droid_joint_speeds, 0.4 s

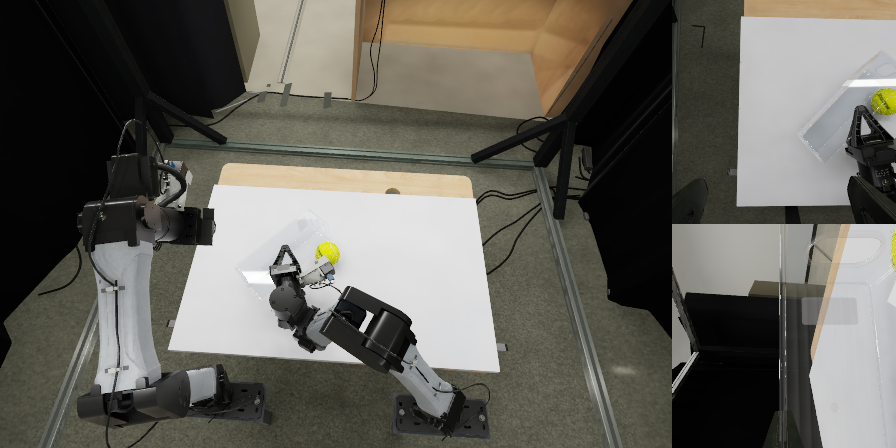R joints 63 128 57 68 52 88, 340 134 102, 98 20 -4, -2 -9 -100, 3. L joints 12 78 98 -83 6 10, 278 293 304, 47 -1 -88, 1 -100 1, 92. Camera -80 -20 962, 50 3 -86, 7 -100 0

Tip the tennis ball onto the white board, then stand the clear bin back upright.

[-0.13, -0.63, 0.27, -1.62, -0.36, 0.13, 1.00, 0.00, 0.00, 0.00, 0.00, 0.00, 0.00, 0.00]
